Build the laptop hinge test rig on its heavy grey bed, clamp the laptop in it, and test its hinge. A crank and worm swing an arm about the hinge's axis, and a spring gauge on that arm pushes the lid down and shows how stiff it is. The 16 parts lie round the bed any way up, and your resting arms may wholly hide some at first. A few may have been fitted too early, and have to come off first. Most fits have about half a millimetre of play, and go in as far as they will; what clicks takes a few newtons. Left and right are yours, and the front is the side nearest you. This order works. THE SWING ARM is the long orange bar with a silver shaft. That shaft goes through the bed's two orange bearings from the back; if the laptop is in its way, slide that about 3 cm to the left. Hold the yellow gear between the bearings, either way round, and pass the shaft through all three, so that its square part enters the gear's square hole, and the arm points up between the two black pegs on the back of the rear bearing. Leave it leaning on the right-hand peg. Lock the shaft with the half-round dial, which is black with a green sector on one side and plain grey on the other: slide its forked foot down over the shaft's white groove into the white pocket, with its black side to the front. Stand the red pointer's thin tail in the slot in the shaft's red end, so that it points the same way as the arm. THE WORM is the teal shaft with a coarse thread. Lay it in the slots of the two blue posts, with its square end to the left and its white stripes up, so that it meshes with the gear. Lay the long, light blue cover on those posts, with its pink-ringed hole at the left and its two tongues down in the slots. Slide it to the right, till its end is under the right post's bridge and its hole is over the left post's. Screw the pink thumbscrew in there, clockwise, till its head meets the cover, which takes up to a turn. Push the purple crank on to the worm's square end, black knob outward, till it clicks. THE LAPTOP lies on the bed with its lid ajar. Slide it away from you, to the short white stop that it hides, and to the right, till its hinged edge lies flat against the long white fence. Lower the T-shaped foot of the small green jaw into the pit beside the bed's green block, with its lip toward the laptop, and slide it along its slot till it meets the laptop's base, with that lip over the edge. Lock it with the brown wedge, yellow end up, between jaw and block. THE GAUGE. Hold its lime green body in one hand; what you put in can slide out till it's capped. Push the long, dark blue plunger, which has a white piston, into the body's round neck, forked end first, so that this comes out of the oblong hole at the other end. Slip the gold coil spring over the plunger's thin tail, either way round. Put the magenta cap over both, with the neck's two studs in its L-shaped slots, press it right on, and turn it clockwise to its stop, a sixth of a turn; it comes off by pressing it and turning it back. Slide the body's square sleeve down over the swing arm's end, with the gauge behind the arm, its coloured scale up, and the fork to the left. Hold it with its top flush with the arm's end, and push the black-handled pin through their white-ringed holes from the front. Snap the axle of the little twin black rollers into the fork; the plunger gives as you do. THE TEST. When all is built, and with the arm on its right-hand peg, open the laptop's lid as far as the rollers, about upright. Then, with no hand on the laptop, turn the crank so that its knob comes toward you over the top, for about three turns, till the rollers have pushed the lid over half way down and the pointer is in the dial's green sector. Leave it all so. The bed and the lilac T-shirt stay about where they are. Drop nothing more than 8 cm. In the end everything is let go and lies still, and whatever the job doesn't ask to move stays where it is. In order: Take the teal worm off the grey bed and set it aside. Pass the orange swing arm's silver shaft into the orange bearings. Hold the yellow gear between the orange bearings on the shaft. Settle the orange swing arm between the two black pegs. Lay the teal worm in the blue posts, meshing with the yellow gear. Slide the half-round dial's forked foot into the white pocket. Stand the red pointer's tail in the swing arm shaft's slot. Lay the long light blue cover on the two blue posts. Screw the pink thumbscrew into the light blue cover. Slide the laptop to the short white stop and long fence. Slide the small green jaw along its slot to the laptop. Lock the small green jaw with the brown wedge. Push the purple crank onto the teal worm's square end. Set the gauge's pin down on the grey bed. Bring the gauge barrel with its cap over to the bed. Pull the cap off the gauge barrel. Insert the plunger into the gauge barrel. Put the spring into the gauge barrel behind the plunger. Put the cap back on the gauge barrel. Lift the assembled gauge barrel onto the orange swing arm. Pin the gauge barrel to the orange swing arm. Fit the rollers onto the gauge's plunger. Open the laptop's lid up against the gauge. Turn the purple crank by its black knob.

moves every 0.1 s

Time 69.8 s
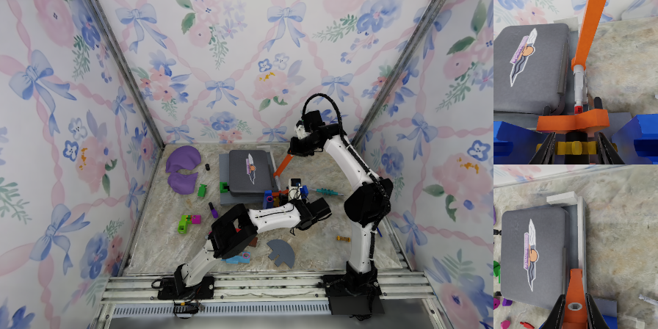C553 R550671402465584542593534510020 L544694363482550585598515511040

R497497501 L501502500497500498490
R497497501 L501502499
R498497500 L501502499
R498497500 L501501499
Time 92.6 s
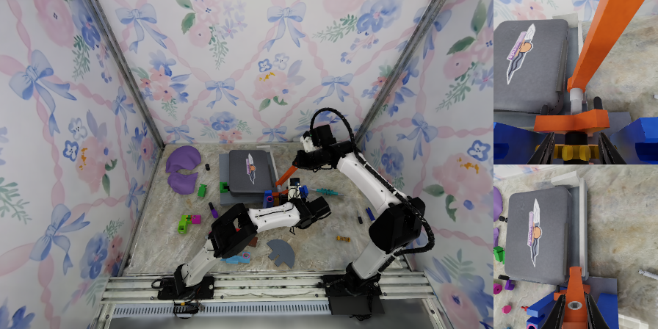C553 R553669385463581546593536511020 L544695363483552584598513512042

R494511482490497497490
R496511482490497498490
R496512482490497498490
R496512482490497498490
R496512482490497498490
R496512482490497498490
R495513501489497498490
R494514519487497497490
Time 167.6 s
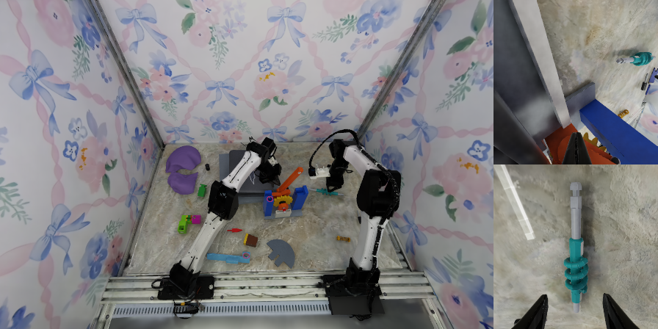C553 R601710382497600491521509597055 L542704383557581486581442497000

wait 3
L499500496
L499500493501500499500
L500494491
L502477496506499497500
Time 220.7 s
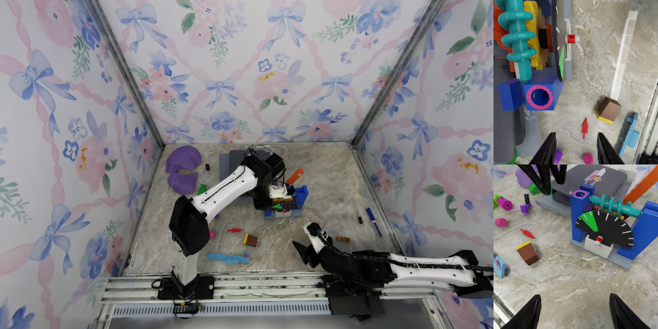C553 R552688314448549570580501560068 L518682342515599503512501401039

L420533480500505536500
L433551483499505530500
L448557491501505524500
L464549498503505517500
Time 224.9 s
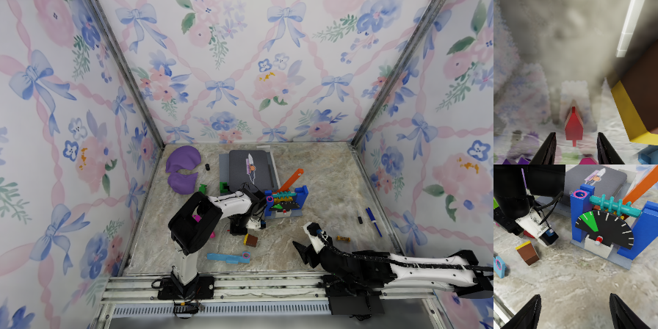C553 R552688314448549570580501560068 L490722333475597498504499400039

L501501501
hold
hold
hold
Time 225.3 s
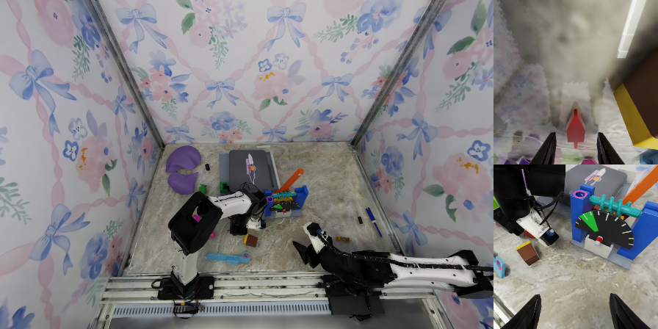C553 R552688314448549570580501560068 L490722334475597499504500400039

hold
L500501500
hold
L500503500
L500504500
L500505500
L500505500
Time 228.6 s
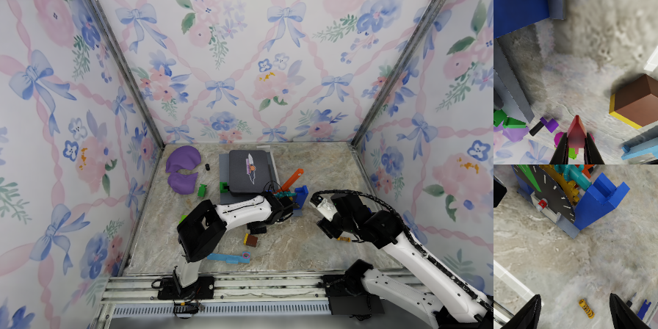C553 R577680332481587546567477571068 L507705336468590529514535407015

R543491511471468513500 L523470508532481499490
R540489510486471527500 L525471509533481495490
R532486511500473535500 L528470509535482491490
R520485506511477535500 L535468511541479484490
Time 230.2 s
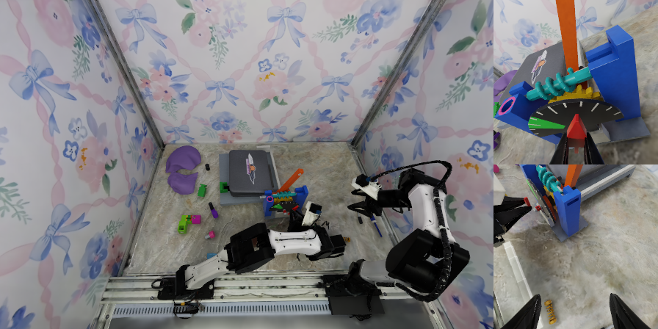C553 R602674345437570533547500588068 L551694344479529593590543507015

R497500497 L501495511509499494490
L500493511507499496490
L499493509506500497490
L500488507506500497490
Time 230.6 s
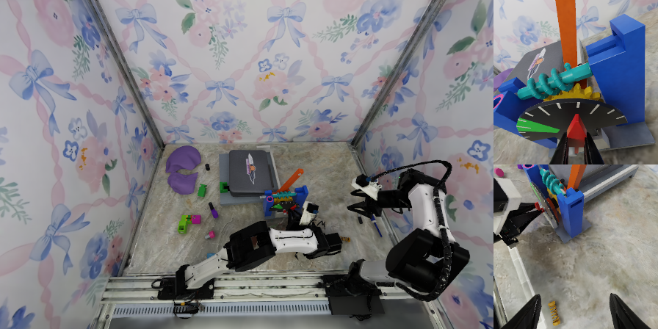C553 R601674344436570532547502588068 L550698346478527594591541509015

L501485505506500497490
L500482504505500497490
L500480504505500497490
L500480503505500497490
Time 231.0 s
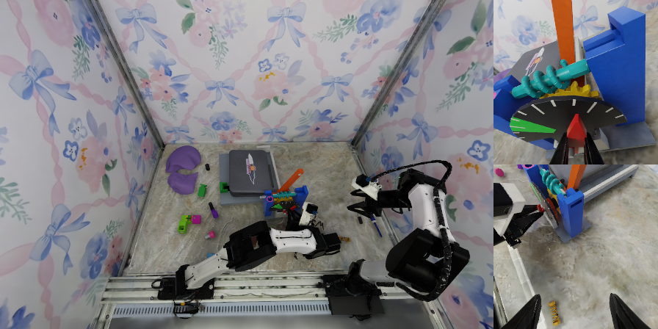C553 R601674344436570532547502588068 L550699347479527594590542509015

L500478503505500497490
L500477503505499497490
L500478502505499497490
L500481502504499497490
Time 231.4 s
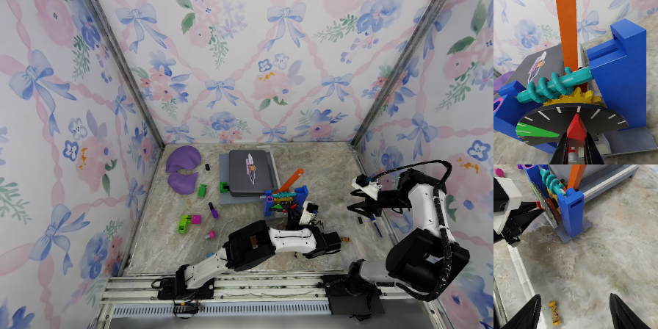C553 R601674344436570532547502588068 L550697347479524595591541510015

L501487501502500497490
L501492501
L501498500
L501503500
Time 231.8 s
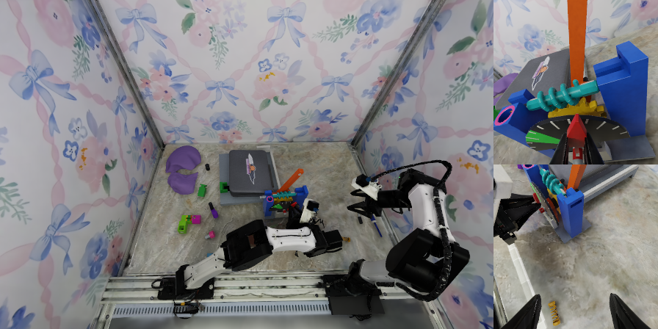C553 R601674344436570532547502588068 L550693348479523595592538511015

L501505500
L501505500
L500505499
L500505499
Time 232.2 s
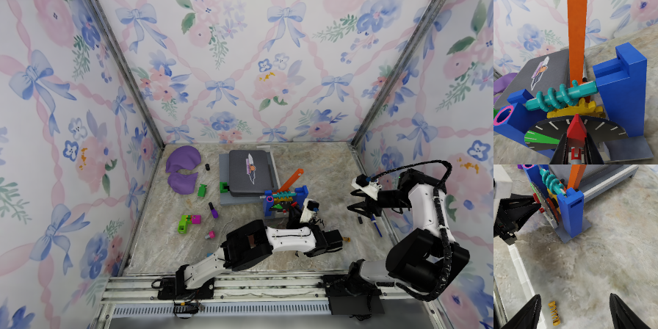C553 R601674344436570532547502588068 L550693348479523595592537511015

L500505499
L499505499
L500505499
L500505499
L500504499
L500504499
L500504499
L500504500
L499504500
L500504500
L500503500
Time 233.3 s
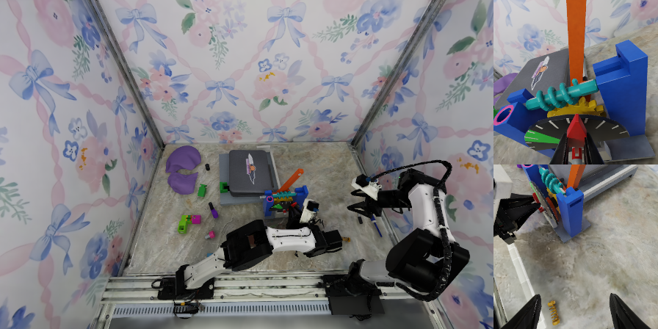C553 R601674344436570532547502588068 L550693348479523595592538511015

L501502500
L501502500
L499505501
L498508501500499500490
L498508501
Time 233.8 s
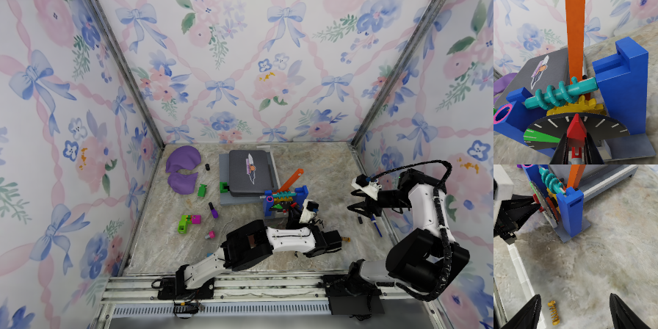C553 R601674344436570532547502588068 L550694347479523595592539511015

L497508502
L496509502
L496509503500498499490
L497508503
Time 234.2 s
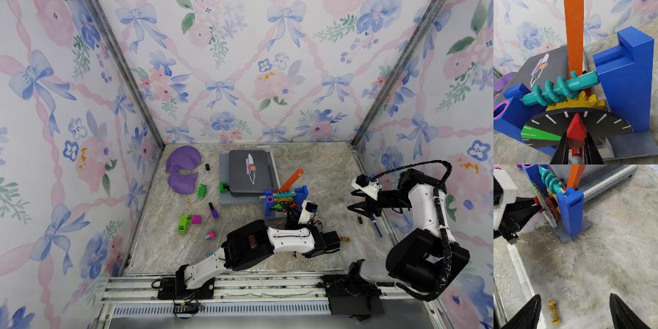C553 R601674344436570532547502588068 L549696348479523595591540511015

L498507502
L498505501
L499503501
L499503501
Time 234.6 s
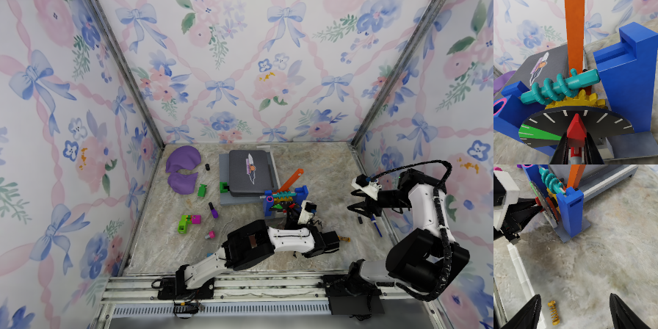C553 R601674344436570532547502588068 L549697348478523595591539511015

L499503501
L499503501
L499503501
L499502501
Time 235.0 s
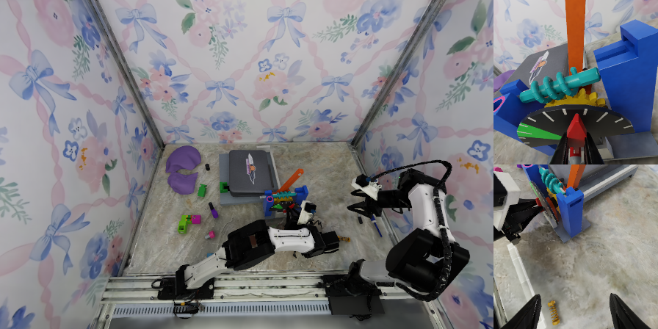C553 R601674344436570532547502588068 L548697348478523595592538512015

hold
hold
L500499500
L499499500
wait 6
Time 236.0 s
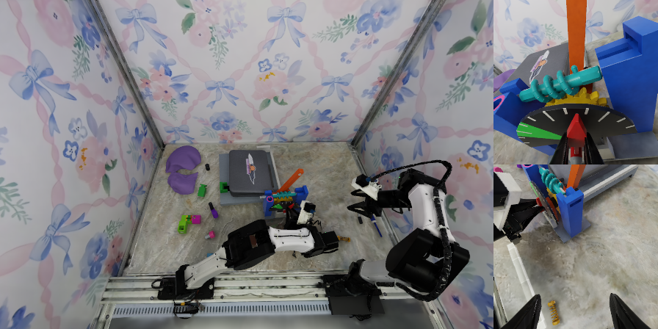C553 R601674344436570532547502588068 L548698348477523595591539512015

hold
L500497500
L500497500
L500497500
L500497500
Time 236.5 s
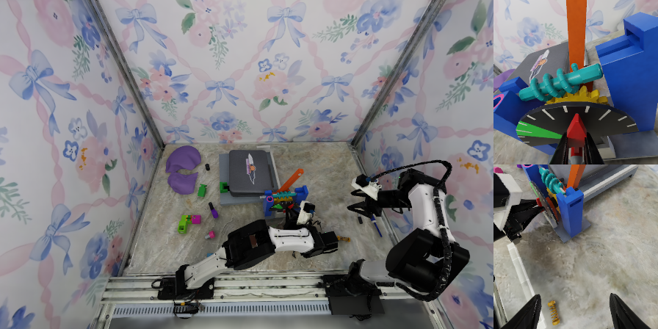C553 R601674344436570532547502588068 L548698348477523595591539512015

L501496500
L501496500
L501496500
L501496500
L501496500
L501496500
L501496500
L501496500
L501496500
L501497500
L501497500
L500497500
L500497500
hold
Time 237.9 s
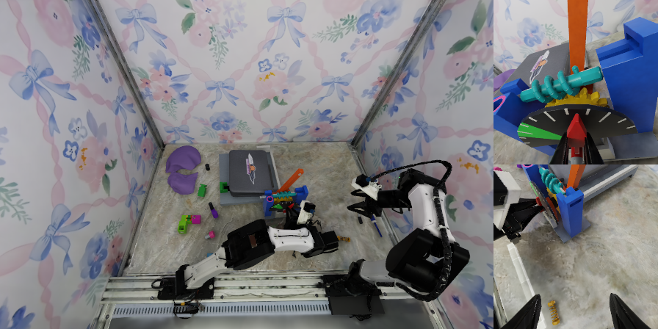C553 R601674344436570532547502588068 L548697348478523595592538512015

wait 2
L499504500
L498507500
L496509500
L495512500
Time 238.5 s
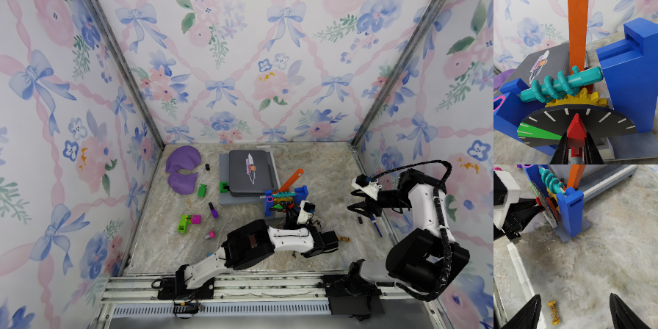C553 R601674344436570532547502588068 L548698348478523595592538512015

L494513500
L495513500
L495512500
L494513500
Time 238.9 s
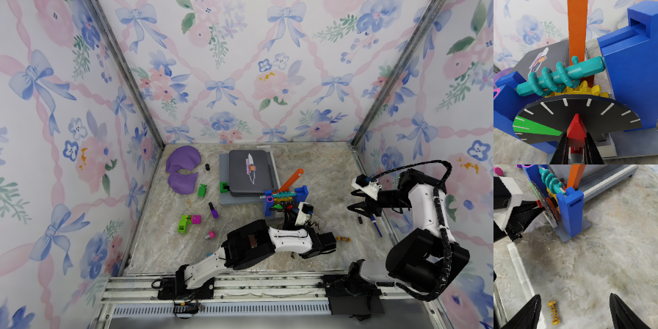C553 R601674344436570532547502588068 L547701348478523595592538512015

L495511500
L496508500
L497505500
L497504500
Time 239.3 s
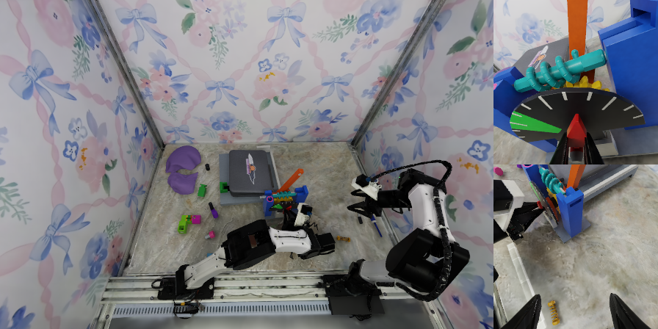C553 R601674344436570532547502588068 L546702348478523595592538512015

L498504500
L497504500
L498504500
L498504500
L498503500
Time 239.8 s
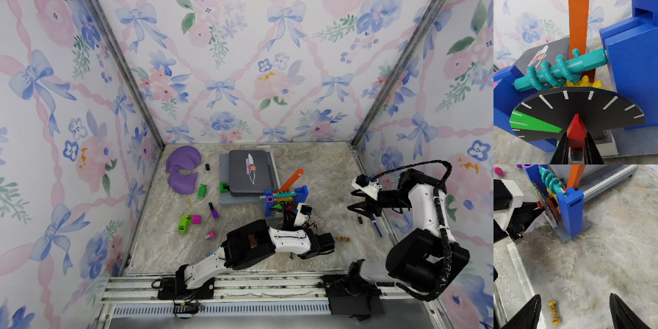C553 R601674344436570532547502588068 L546702348478523595592537512015

L498503500
L498503500
L498503500
L498503500
L498503500
L500500500500500500490
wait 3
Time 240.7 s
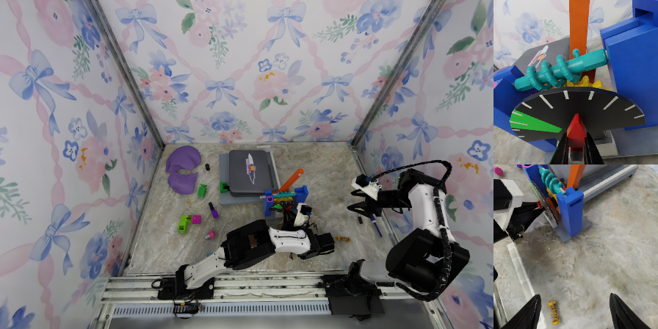C553 R601674344436570532547502588068 L546702348478523595592537512015

L500500500500500500514
L500500500500500500510
L500500500500500500508
L502498500
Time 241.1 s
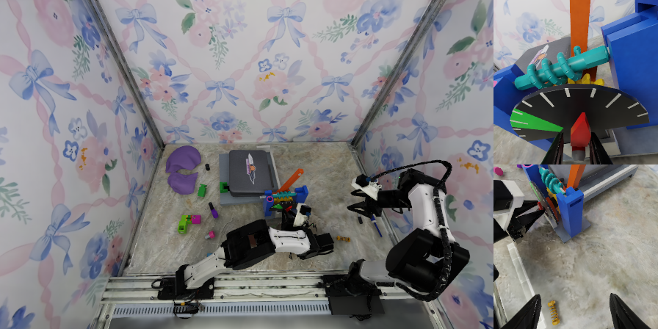C553 R601674344436570532547502588068 L545702348478523595592538512025

L502498500
L502498500
L502498500
L502498500
L502498500
L502498500
L502498500
L502498500
L502499500
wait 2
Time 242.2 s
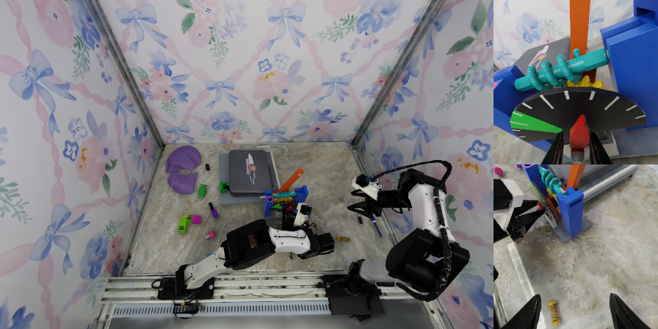C553 R601674344436570532547502588068 L546702348478523595592537512025

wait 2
L501499496
L501499491
L501498486499500501500
L499500482499500503500
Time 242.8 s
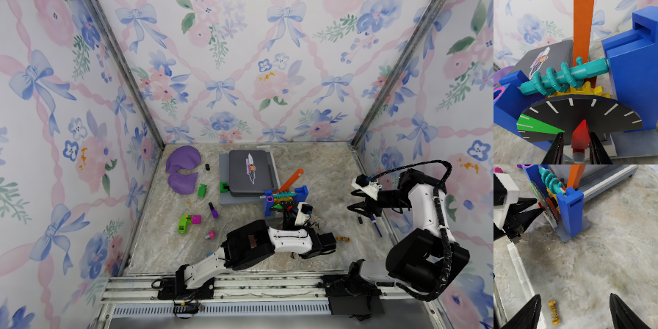C553 R601674344436570532547502588068 L547699347478523595593535513025

L495505476494501509500
L490511473490501514500
L480518475483502523500
L473521477479503529500
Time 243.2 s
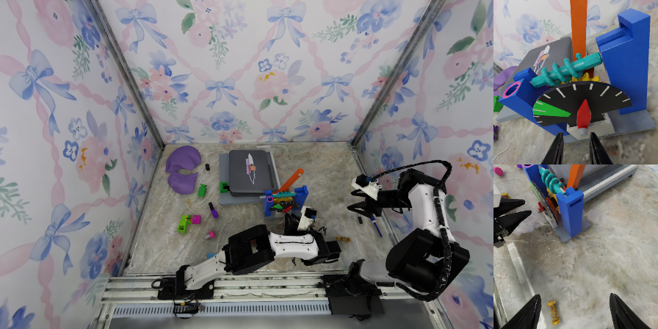C553 R601674344436570532547502588068 L546697340478529593590544507025

L464522480472504536500
L458518481467506540500
L454511480463509541495
L453506479460511541495
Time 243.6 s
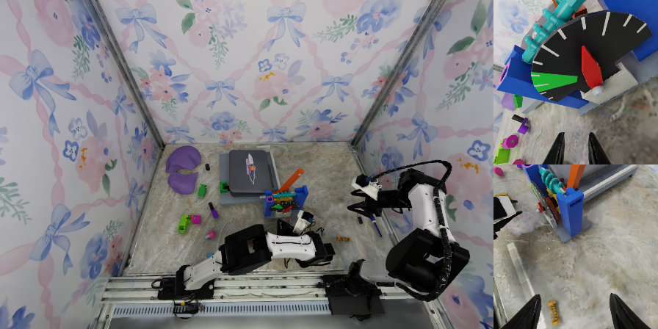C553 R601674344436570532547502588068 L537702334471547583570570484022

L451507479457513540500
L450510479455514539500
L448513477452515537500
L449512475450516534500
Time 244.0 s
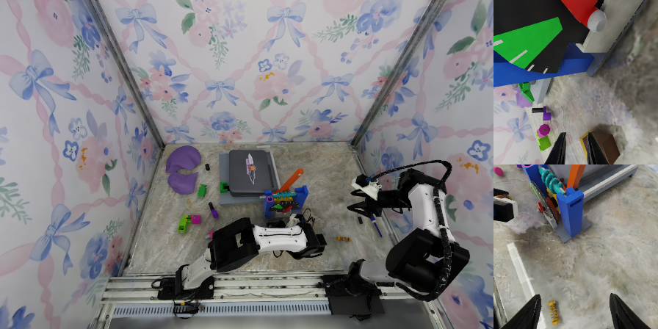C553 R601674344436570532547502588068 L525703330462567563541574447021

L449511473448517529500
L449510472447518526500
L448509470445518520500
L449509469443518515500
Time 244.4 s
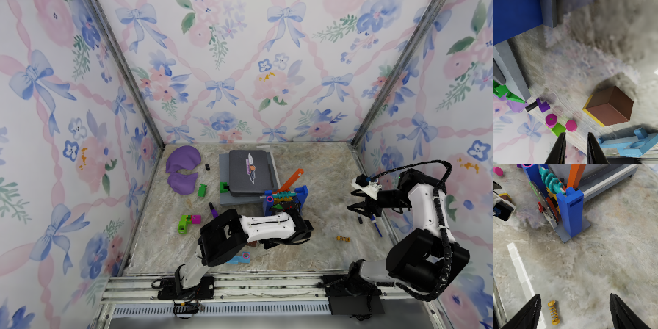C553 R601674344436570532547502588068 L512705326454582533518545413021

L449508467442518508500
L451507466441517502500
L452506465442515493500
L454505464443512485500
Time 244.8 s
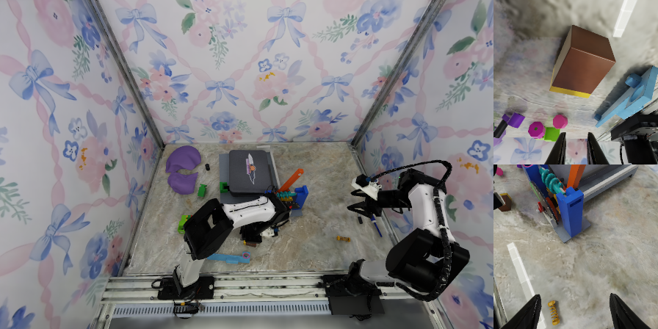C553 R601674344436570532547502588068 L496708321456590493507495400021

L456505465449508478500
L462504467455504472500
L471504470465500471500
L479503474473498471500
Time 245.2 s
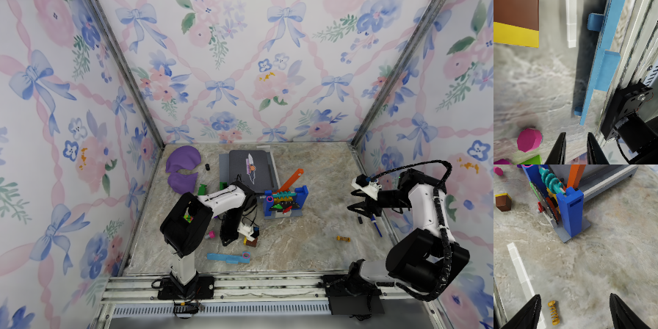C553 R601674344436570532547502588068 L481709315478588458503457410021

L489502479481498476500
L495501482486498481500
L501500485490499487500
L503500486492499491500
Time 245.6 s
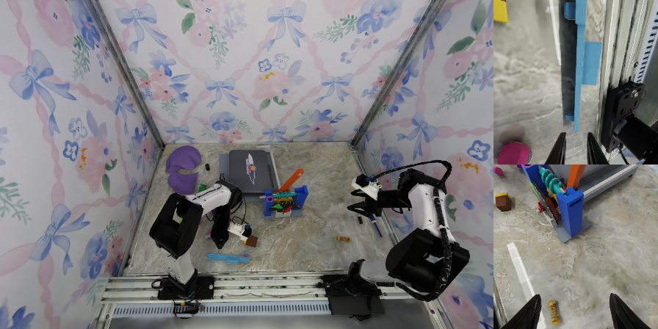C553 R601674344436570532547502588068 L477709313492586450496450414021

L504500488493499494500
L503500488493499496500
L503499488494498497500
L502499488494498498500
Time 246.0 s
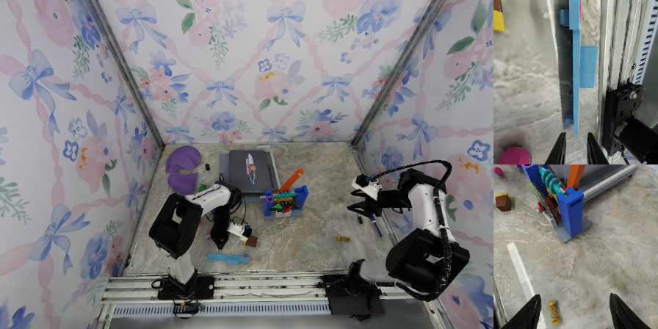C553 R601674344436570532547502588068 L478709312495586449494448415021

L501499490494498499500
L501499493496499499500
L500499495497499500500
L499499495
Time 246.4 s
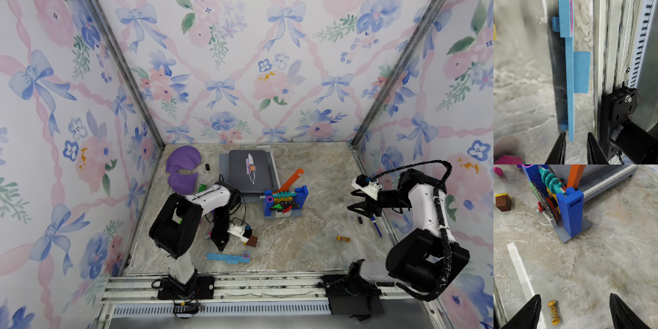C553 R601674344436570532547502588068 L479709310497584446494446416021

L498499497
L498499498
L498499498
L498500499
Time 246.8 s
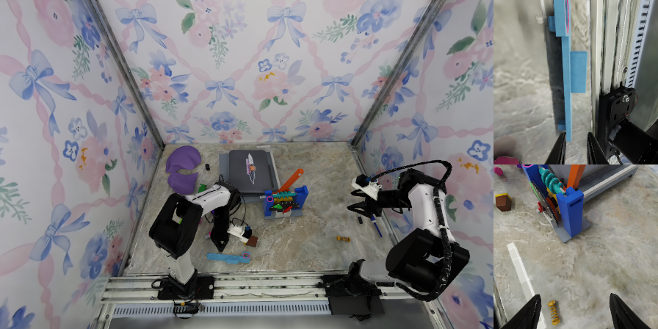C553 R601674344436570532547502588068 L479709310497584445495445416021

hold
hold
hold
L499506497
L499511495
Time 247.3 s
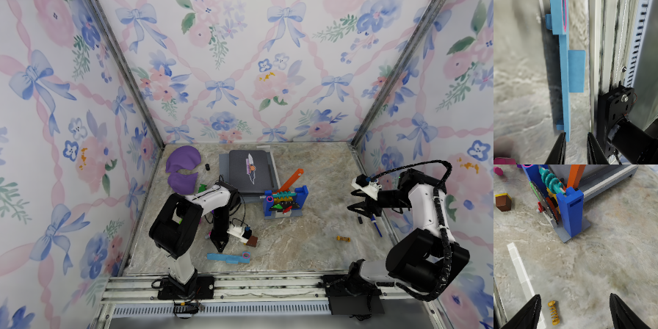C553 R601674344436570532547502588068 L478709308496583444495444417021

L500518493
L502522496
L504523499503500499500
L506519502504500499500
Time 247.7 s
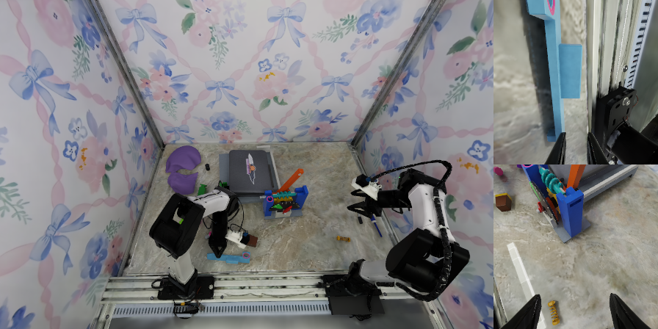C553 R601674344436570532547502588068 L476714305495581442496442419021

L507517504504500499500
L506516503504500498500
L505516502503500499500
L505515501
